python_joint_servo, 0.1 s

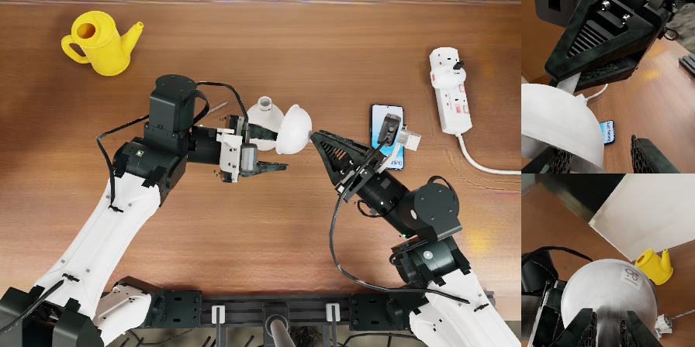R joints 22 43 22 26 -24 51, 253 -66 308, 67 74 8, 52 -40 -75, 13. L joints -20 75 53 -14 69 57, 240 1 285, -3 -98 -20, -91 11 -40, 33. Camera 4 33 929, 30 0 -95, 0 -100 0
right.servo_j([0.390, 0.747, 0.381, 0.462, -0.426, 0.895])
right.gripper.move(0.013)
left.servo_j([-0.343, 1.305, 0.925, -0.239, 1.209, 1.002])
left.gripper.move(0.033)

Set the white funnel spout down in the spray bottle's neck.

right.gripper.move(0.000)
left.servo_j([-0.360, 1.309, 0.919, -0.215, 1.170, 0.934])
left.gripper.move(0.032)
